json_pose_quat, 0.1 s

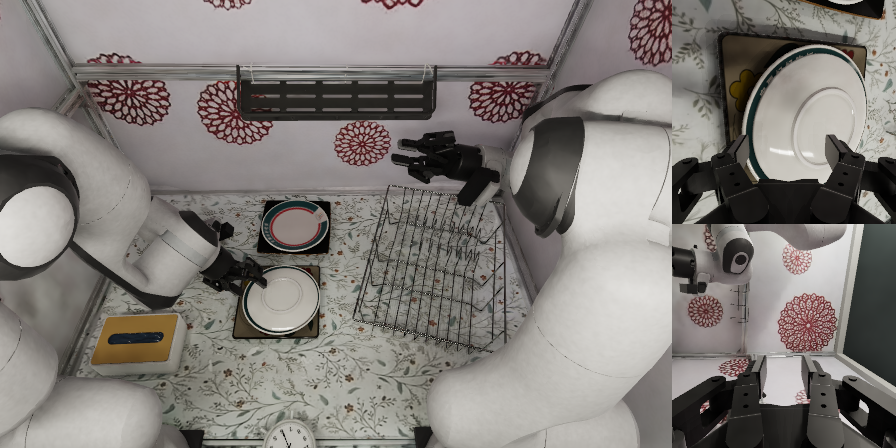R 486 -196 392, 0 98 22, -8 -22 97, 32. L 363 152 75, 0 -49 -87, 0 -87 49, 68. Camera -130 -54 903, 64 0 -77, -1 -100 0
{"right": {"position": [0.486, -0.196, 0.392], "rotation": [0.031, -0.023, 0.626, 0.779], "gripper": 0.032}, "left": {"position": [0.363, 0.152, 0.075], "rotation": [0.251, 0.968, 0.001, 0.001], "gripper": 0.068}}

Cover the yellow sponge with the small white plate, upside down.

{"right": {"rotation": [0.031, -0.023, 0.625, 0.780]}, "left": {"position": [0.360, 0.171, 0.112], "gripper": 0.077}}
